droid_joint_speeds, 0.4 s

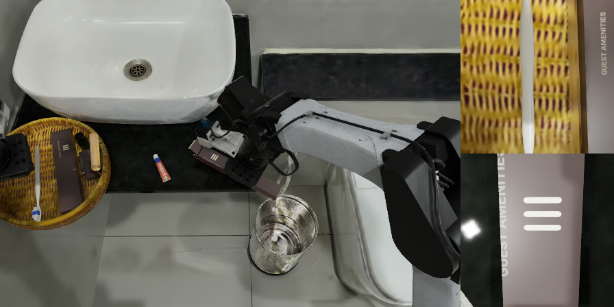R joints 38 118 84 -43 -6 -22, 332 -30 28, 11 22 -97, 87 -50 -2, 28. L joints 12 84 59 -48 0 -3, 302 376 100, 28 6 -96, 26 -97 1, 31. Camera 0 -2 701, 49 -1 -87, 0 -100 1

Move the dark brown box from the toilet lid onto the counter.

[0.00, 0.00, 0.00, 0.00, 0.00, 0.00, 0.73, 0.00, 0.00, 0.00, 0.01, 0.01, 0.01, 0.67]
